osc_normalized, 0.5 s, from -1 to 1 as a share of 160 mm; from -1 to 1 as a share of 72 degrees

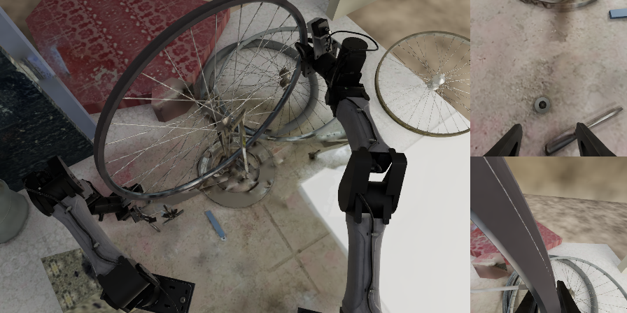R 700 -22 543, 73 66 -17, 68 -73 11, 20. L 266 444 80, 41 -48 -78, -77 -64 -1, 57. Camera 42 28 1194, 40 8 -91, 21 -98 0

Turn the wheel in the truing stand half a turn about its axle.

[-0.097, 0.014, -0.756, 0.187, 0.241, -0.023, 0.67, -0.005, -0.022, -0.045, -0.008, 0.002, 0.004, -0.26]
